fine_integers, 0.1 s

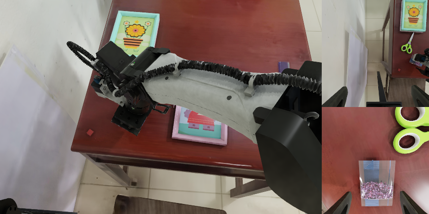R 280 101 24, 9 23 -97, 92 -38 0, 72. L 272 355 311, 45 -1 -89, 2 -100 2, 94. Camera 53 0 564, 42 6 -90, 7 -100 -3
27962,10062,2400,-24803,-16617,-3051,7245,27199,35511,31109,30430,348,7246,9400

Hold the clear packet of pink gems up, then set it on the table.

27830,9487,978,-24893,-16567,-2862,7200,27197,35510,31111,30430,347,7246,9400
